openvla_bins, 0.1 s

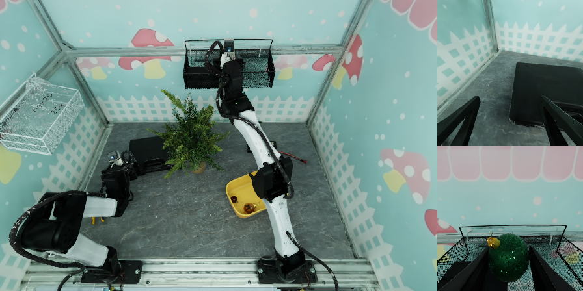R 32 -331 780, 0 -89 45, 100 0 0, 55. L -412 78 914, -33 -54 78, 94 -27 21, 91. Camera 873, 0 -63 -78

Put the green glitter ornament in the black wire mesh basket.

128 128 128 128 128 128 138 128 128 128 128 128 128 255
